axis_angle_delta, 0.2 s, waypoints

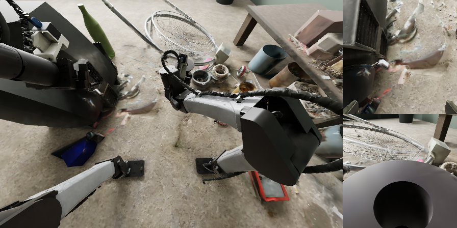R 439 -82 189, 91 -36 -22, -37 -93 3, 58. L 273 275 311, 50 1 -87, 1 -100 -1, 93. Camera 46 -2 551, 41 -2 -91, -3 -100 1

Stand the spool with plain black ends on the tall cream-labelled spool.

right position: 0.0 0.0 0.1; rotation: 0.28 -0.50 0.82 0.4; gripper: 1.7
left position: 0.0 0.0 0.0; rotation: -0.76 0.31 -0.57 0.1; gripper: 9.3
